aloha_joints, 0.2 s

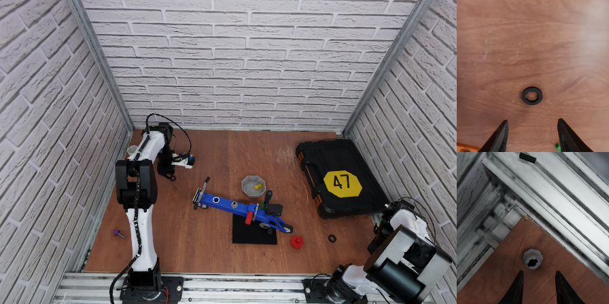R joints -44 78 43 -57 19 95, 97 -481 51, -27 -22 -94, -65 76 1, 32. L joints 1 129 111 -71 0 86, 438 315 55, -1 0 -100, -100 -9 1, 50. Camera -115 66 891, 63 -1 -78, 1 -100 2
[0.025, 2.254, 1.930, -1.247, -0.005, 1.502, 0.53, -0.774, 1.367, 0.753, -0.996, 0.338, 1.659, 0.35]

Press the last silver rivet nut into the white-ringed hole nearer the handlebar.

[0.025, 2.254, 1.930, -1.247, -0.005, 1.502, 0.53, -0.800, 1.384, 0.726, -0.915, 0.333, 1.603, 0.35]
